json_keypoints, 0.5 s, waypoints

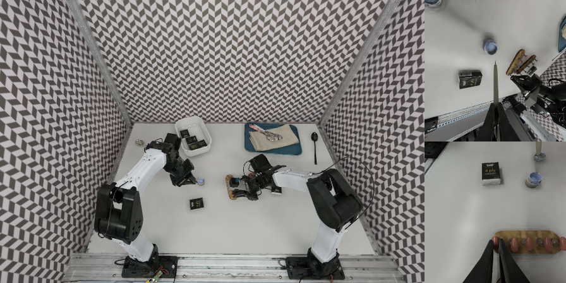R 274 -29 34, -10 69 -71, 99 12 -1, 11. L 290 150 129, -3 -54 -84, 48 -74 46, 8. Camera -105 64 884, 63 1 -78, 1 -100 -1
{"right": {"points": [285.7, -112.6, 120.3, 259.0, -31.3, 34.7, 289.6, -27.5, 34.3]}, "left": {"points": [294.3, 215.2, 229.9, 297.2, 139.5, 135.8, 283.8, 160.1, 122.9]}}

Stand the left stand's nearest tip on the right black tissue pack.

{"right": {"points": [287.8, -146.1, 163.9, 267.8, -61.8, 79.8, 294.7, -58.5, 81.1]}, "left": {"points": [165.6, 145.7, 195.9, 228.3, 123.8, 95.5, 223.5, 142.6, 90.3]}}
